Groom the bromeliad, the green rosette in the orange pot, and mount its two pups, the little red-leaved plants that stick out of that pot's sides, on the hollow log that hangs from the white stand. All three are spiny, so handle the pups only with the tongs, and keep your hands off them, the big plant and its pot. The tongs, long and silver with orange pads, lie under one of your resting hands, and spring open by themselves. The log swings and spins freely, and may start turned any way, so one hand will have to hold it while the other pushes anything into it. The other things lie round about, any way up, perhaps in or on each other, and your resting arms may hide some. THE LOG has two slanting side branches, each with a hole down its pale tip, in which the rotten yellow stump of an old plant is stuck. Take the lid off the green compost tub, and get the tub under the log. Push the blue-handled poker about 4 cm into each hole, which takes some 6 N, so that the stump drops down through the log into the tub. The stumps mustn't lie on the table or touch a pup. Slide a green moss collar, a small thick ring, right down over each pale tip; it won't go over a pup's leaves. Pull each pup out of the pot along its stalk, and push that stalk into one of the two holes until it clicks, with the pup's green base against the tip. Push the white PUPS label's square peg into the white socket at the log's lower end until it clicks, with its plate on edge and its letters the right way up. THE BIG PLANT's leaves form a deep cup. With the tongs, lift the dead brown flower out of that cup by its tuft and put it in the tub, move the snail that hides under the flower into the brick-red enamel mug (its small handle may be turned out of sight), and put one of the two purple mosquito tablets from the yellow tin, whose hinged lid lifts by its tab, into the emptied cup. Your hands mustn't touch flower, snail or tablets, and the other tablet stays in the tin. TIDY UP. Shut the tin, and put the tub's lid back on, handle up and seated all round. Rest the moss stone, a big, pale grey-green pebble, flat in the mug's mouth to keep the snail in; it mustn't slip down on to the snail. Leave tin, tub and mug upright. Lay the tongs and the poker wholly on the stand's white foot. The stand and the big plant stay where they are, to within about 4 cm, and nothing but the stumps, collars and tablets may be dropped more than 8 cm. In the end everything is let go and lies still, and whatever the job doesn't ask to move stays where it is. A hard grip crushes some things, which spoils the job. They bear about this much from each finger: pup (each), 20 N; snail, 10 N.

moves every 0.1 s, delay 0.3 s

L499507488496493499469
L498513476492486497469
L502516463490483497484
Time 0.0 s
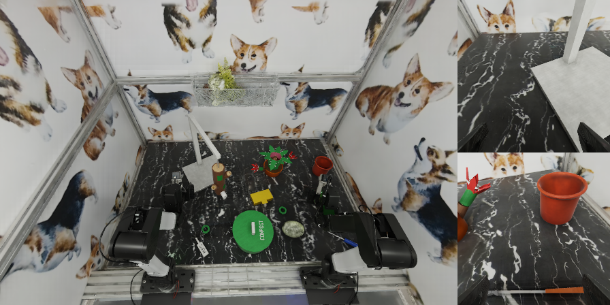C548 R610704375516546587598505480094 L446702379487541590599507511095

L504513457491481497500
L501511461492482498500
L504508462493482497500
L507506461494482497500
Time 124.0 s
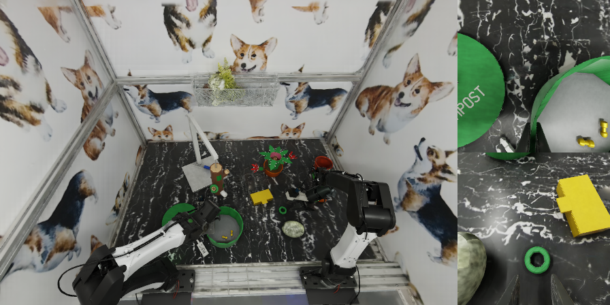C548 R574709352430571491489501599031 L483707331506590544600494498006

L537493500504509493496
L544490506505510492496
L543490509504510493496
L543490510504510493496
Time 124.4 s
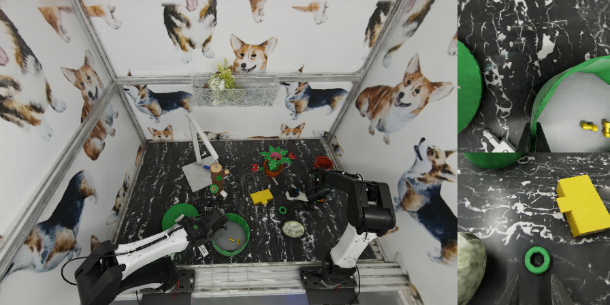C548 R574709352430571491489501599031 L490708326510590543599495487006

L540491509503509492496
L536492507503508492496
L534492506503507492496
L531492505503507492496
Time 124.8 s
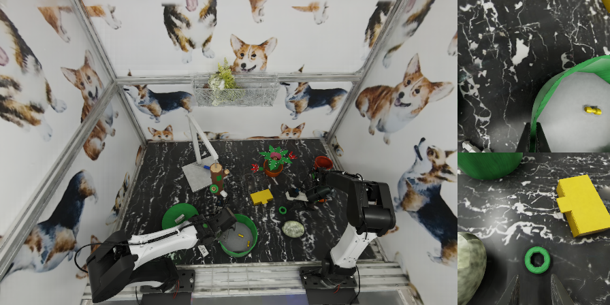C548 R574709352430571491489501599031 L498708327513590542598495479006

L526492504503505492496
L521495503502504493496
L519497503502503493496
L518500502502503494496
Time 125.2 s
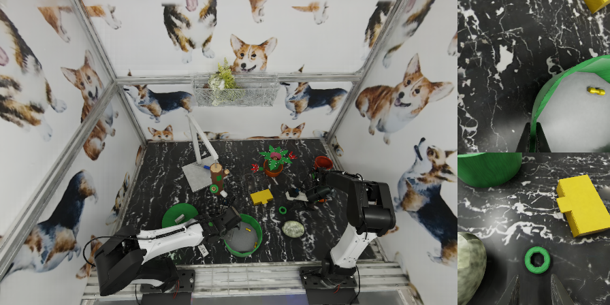C548 R574709352430571491489501599031 L502708328516590542596495474006

L516502501501502494496
L514503501501502495496
L512502500501502495496
L511501499501502496496
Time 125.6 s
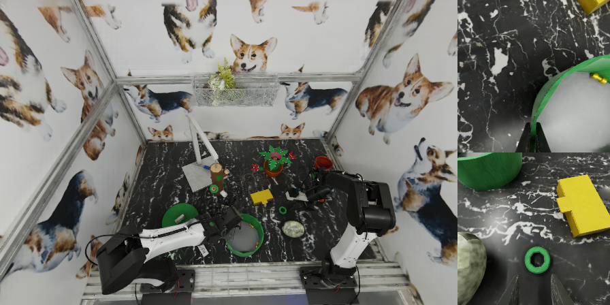C548 R574709352430571491489501599031 L504709329518589542596494473006

L510501499501502496496
L510501499501502496496
L510501498501502496496
L508501498500502496496
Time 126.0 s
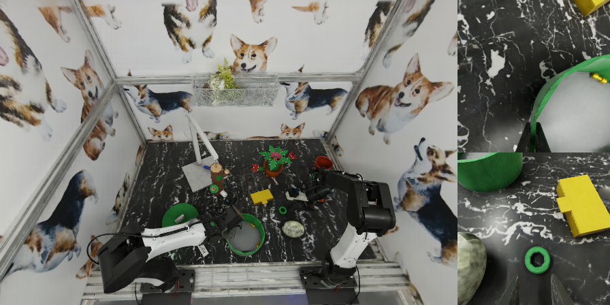C548 R574709352430571491489501599031 L505709329518589542596493472006

L506500499500501497496
L504499500
L504500500
L503500500
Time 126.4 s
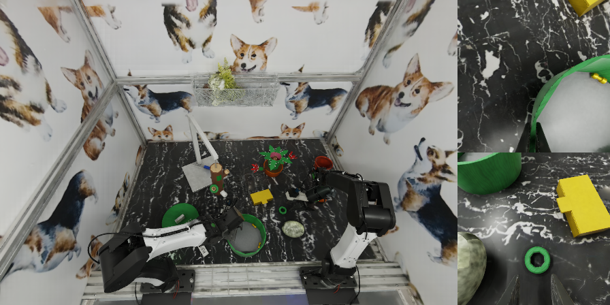C548 R574709352430571491489501599031 L506709329520588542595492471006

L503500500
L502500500
hold
hold
